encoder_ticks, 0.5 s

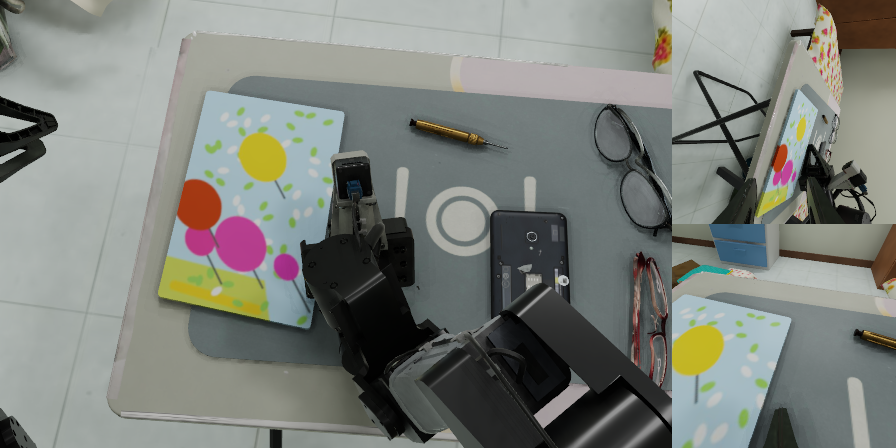R joints 53 119 41 48 28 14, 337 52 15, 84 33 -44, 37 -93 1, 0. L joints 42 101 56 -46 57 0, 305 339 87, 55 -64 -54, 36 -40 84, 37. Camera -1 -23 860, 35 9 -93, 25 -97 0
2649,3406,2517,2598,2361,2209,0,2521,3192,2681,1524,2702,2052,37

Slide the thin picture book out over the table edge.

2652,3420,2530,2596,2370,2217,0,2525,3196,2682,1524,2723,2050,35
